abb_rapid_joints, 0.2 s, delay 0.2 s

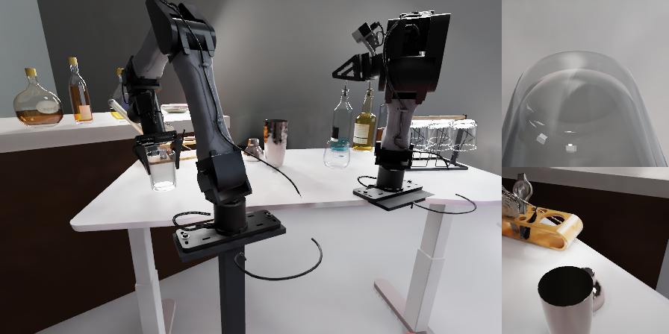R joints -55 42 57 -81 -76 -66, 193 -210 308, 85 49 -21, 50 -87 -1, 92. L joints 16 112 85 -81 0 10, 273 312 68, -31 -8 -95, 11 -99 5, 72. Camera -427 393 276, 86 -42 -30, -44 -90 0
T_ROB_R: MoveAbsJ [-54.7,42.4,57.3,-80.9,-76.4,-65.8], vmax, fine, tool0;
T_ROB_R: g_MoveTo 91.5;
T_ROB_L: MoveAbsJ [15.9,111.5,84.6,-81.3,0.2,10.4], vmax, fine, tool0;
T_ROB_L: g_MoveTo 72.1;

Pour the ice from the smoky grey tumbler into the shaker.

T_ROB_R: g_MoveTo 92.0;
T_ROB_L: MoveAbsJ [16.4,114.5,84.6,-84.5,-0.8,10.1], vmax, fine, tool0;
T_ROB_L: g_MoveTo 91.6;
